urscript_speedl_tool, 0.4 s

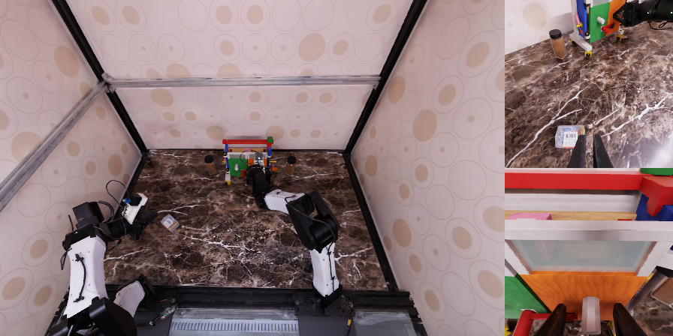R 18 751 628, 1 34 94, 100 0 -1, 44. L -360 686 362, 56 50 67, 77 0 -64, 9. Camera 885, -1 77 64, 100 1 0

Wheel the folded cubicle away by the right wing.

speedl(in_tool([-0.006, 0.006, -0.081, 0.00, 0.00, 0.00]), a=5) # right
rq_move(135) # right
speedl(in_tool([0.000, 0.000, 0.000, 0.00, 0.00, 0.00]), a=5) # left
rq_move(231) # left
